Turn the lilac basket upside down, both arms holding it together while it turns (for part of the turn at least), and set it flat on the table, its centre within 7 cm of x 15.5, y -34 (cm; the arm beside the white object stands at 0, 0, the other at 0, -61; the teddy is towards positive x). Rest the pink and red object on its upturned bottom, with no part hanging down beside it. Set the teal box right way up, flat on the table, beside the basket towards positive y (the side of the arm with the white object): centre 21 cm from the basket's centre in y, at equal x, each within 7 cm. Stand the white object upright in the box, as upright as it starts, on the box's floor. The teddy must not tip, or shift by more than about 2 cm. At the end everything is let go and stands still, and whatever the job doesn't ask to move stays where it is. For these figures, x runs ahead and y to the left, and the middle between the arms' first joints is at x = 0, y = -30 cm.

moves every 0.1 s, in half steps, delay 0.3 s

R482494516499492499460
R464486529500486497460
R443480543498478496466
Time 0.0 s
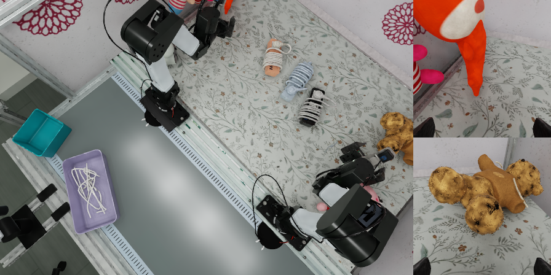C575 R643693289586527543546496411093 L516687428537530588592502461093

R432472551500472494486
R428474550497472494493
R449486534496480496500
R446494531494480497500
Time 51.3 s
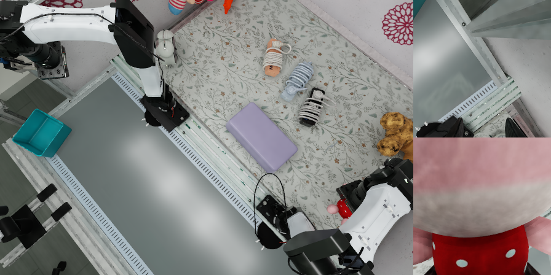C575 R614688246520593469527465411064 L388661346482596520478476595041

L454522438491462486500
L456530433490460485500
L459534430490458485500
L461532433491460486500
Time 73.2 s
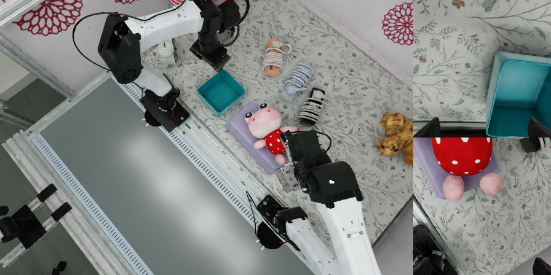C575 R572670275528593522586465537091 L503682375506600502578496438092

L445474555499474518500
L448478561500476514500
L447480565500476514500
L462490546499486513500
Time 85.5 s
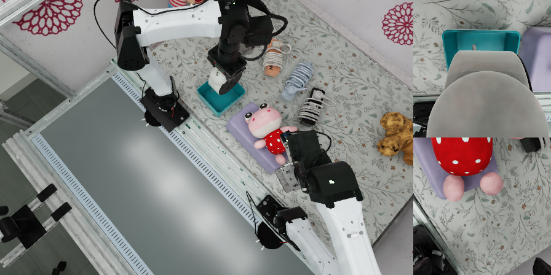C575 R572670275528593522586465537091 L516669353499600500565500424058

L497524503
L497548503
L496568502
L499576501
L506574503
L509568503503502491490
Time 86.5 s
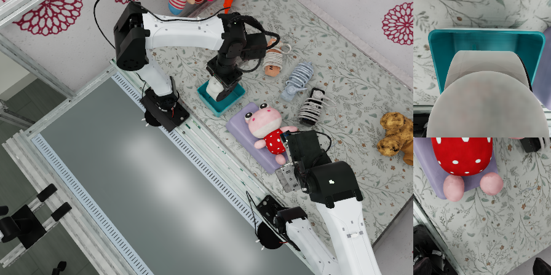C575 R572670275528593522586465537091 L515686353496600500565502424058

L506526503
L501518501
L499514501
L494512500500500500531
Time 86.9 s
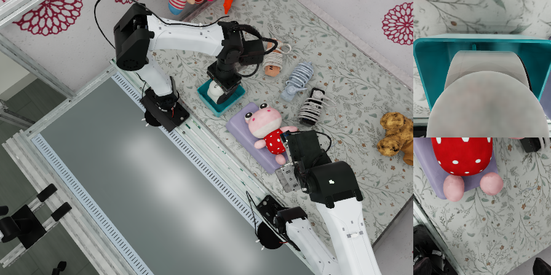C575 R572670275528593522586465537091 L516691353499600500565501424058

L494512500500500500531
L492512500501500501526
L492512500
L490512499
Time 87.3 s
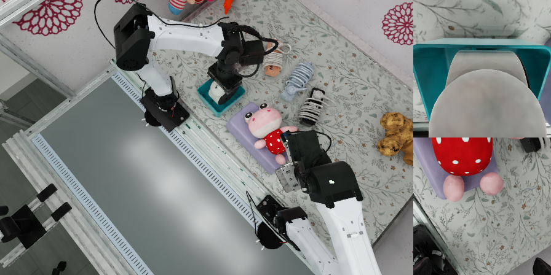C575 R572670275528593522586465537091 L517691353500600500565500424087

L490512499
L492512500
L490512502
L492496500
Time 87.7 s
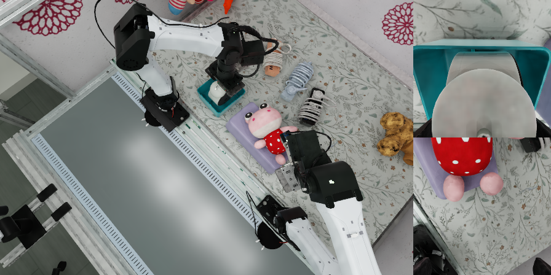C575 R572670275528593522586465537091 L517691353500600501565500424088

L492480500
L492450500
L493424502
L489412500
L480410501
L472424498499500510500
L469436498497500511500
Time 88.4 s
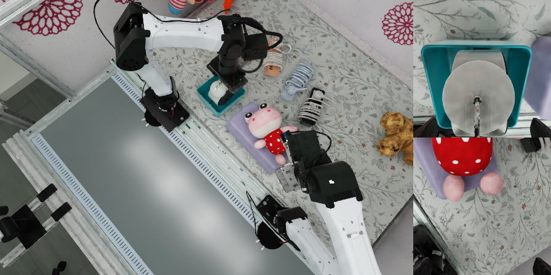C575 R572670275528593522586465537091 L519680353504600501565499424088

L470460497499502513500
L474478498499502513500
L480496501497502511500
L484506502497500511500
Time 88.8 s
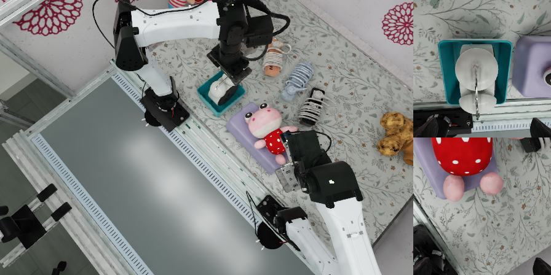C575 R572670275528593522586465537091 L519667353505600502565498424088

L490510502497502509500
L494508503499502507500
L497508503
L497508503
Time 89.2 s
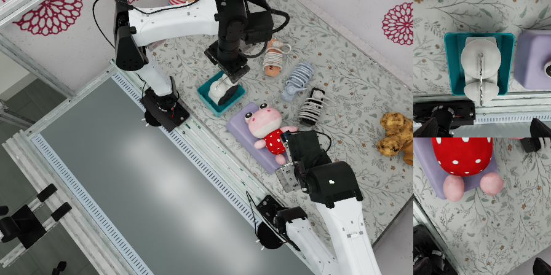C575 R572670275528593522586465537091 L517665353502600501565500424088

L497508503
L497508503
L497508503
L497508503
L497508503
L497508503
L497506503
L496504502
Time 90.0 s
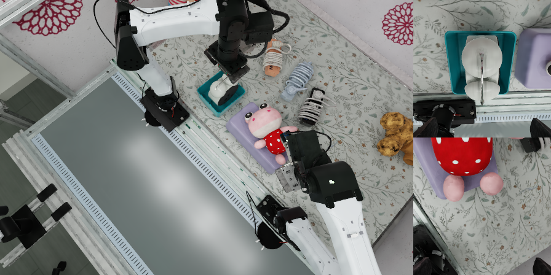C575 R572670275528593522586465537091 L517665353501600501564500424088

L497504500
L497504500
L497504500
L497504500
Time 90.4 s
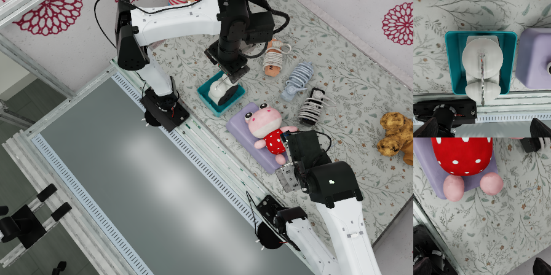C575 R572670275528593522586465537091 L516666353500600501564501423088

L497504500
L497504500
L497504500
L497504500
L497504500
L497504500
L497504500
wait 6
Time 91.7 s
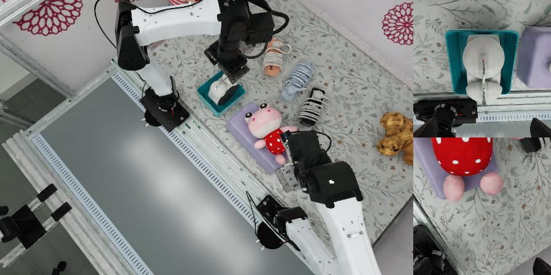C575 R572670275528593522586465537091 L516666353500600501564501423088

hold
